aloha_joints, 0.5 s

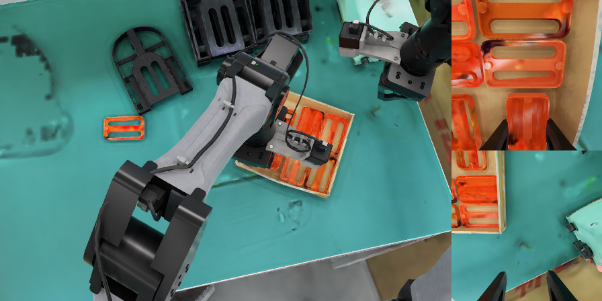R joints -14 109 90 -68 -8 -72, 365 -294 100, 8 15 -99, 85 -53 -1, 45. L joints -41 131 105 -63 10 81, 316 -81 23, -10 -13 -99, -84 54 1, 40. Camera 81 31 822, 30 -6 -95, -21 -98 0
[-0.719, 2.285, 1.831, -1.091, 0.176, 1.410, 0.43, -0.251, 1.907, 1.571, -1.185, -0.148, -1.263, 0.49]

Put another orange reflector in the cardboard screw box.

[-0.714, 2.260, 1.906, -1.194, 0.176, 1.415, 0.59, -0.252, 1.903, 1.566, -1.184, -0.148, -1.264, 0.04]
